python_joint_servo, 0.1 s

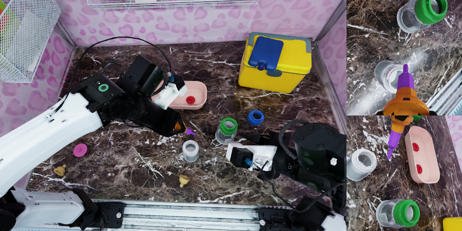R joints 45 34 40 -40 -1 -46, 168 -132 226, 56 59 -57, 79 -19 58, 27. L joints -41 84 73 -53 21 -14, 221 32 198, 7 -54 -84, -54 -72 42, 36. Camera -4 -8 699, 46 9 -88, 4 -100 -8
right.servo_j([0.780, 0.601, 0.699, -0.694, -0.024, -0.809])
right.gripper.move(0.027)
left.servo_j([-0.715, 1.460, 1.277, -0.925, 0.368, -0.241])
left.gripper.move(0.036)

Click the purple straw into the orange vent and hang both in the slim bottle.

right.servo_j([0.780, 0.586, 0.702, -0.721, -0.002, -0.795])
left.servo_j([-0.812, 1.620, 1.485, -1.177, 0.190, -0.250])
left.gripper.move(0.000)
